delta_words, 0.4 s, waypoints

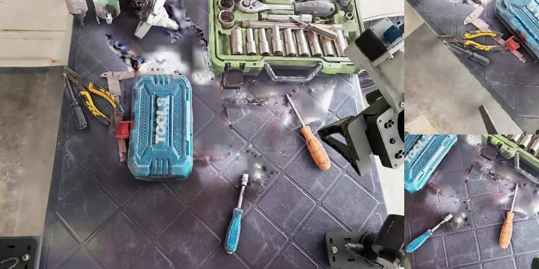R 219 383 173, -32 85 42, 81 2 58, 92. L -336 389 251, 34 88 33, 76 -5 -64, 92. Camera 704, 5 94 35, 100 -5 0

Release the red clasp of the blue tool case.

R left 77 up 2 near 39 tipaway 5 ccw 6 tipleft 2 L right 57 up 8 near 4 tipaway 8 cw 23 tipright 6
